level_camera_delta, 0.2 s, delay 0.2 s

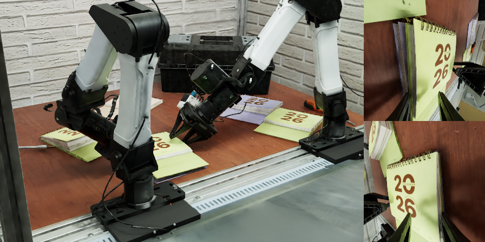R -3 524 1117, -70 72 -3, 66 66 35, 44. L -116 521 1042, 56 66 51, 55 -75 37, 39. Camera 563, 0 39 92, 100 -1 0

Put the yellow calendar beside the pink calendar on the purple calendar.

R513485523503504504499 L477488487500500501499
